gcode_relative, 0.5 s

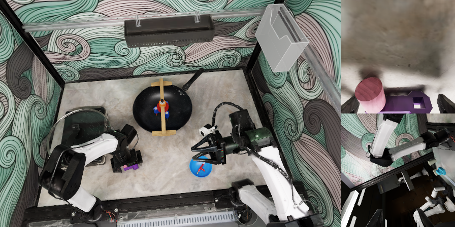R 108 -117 329, -13 99 -8, -41 -13 -90, 39. L 182 157 17, -19 -10 -98, 24 -97 5, 91. Camera -116 -31 968, 52 -2 -86, -9 -100 -3

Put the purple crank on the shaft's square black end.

T1 G91 G1 X0.0 Y0.0 Z0.0 A0.0 B0.0 C0.0 S38.2
T2 G91 G1 X0.1 Y-0.2 Z0.0 A0.1 B-0.1 C0.1 S51.0
